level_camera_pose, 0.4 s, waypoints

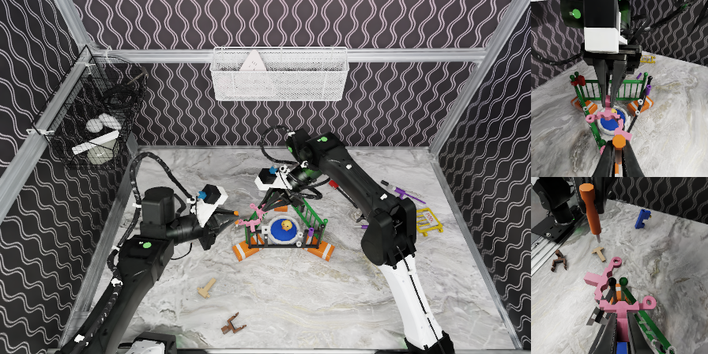R -5 699 470, -75 56 -35, -41 1 91, 10. L -83 649 405, 83 32 46, 49 -2 -87, 9. Camera 891, -1 78 63, 100 1 0
R499675367425556465459501591010 L479662351583532546549498413009

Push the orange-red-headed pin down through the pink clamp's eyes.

R495676365423550461455499589000 L481664348587526543544500410000
